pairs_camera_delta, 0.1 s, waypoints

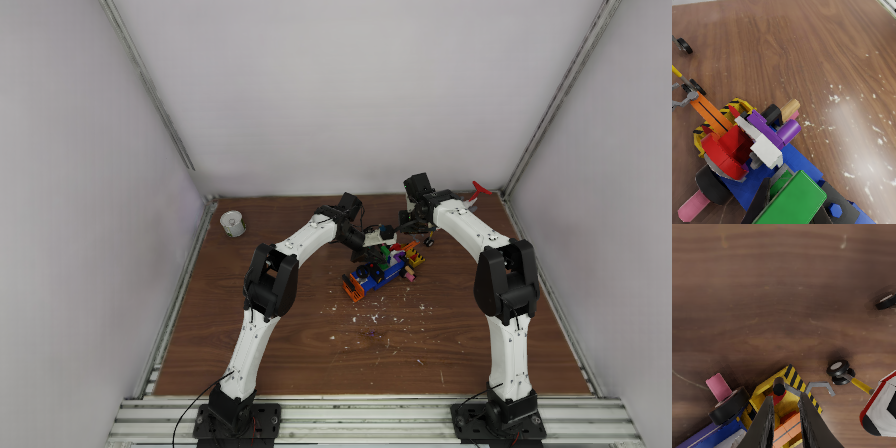R 237 11 984, 2 23 97, 100 -4 -1, 22. L 140 101 926, 79 51 34, -22 76 -61, 22. Camera 879, -4 -64 -77

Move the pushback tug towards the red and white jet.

R: position x=-5 y=+1 z=+9 rotation rx=+0.5 ry=-0.2 rz=+0.1 grip=-1 | L: position x=+0 y=+0 z=+0 rotation rx=+0.0 ry=+0.1 rz=+0.0 grip=-22
